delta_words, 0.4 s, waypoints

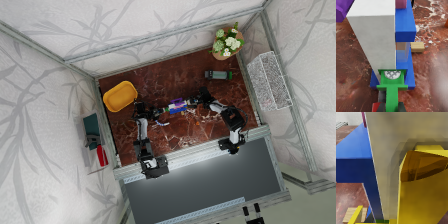R 117 1326 121, -93 25 -26, -27 0 96, 41. L -37 1304 74, 83 49 26, 28 3 -96, 11. Camera 1378, 0 100 5, 100 0 0

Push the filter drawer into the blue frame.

R left 2 near 3 ccw 1 close 11 L right 7 up 1 away 1 tipnear 1 cw 2 tipleft 2 close 6
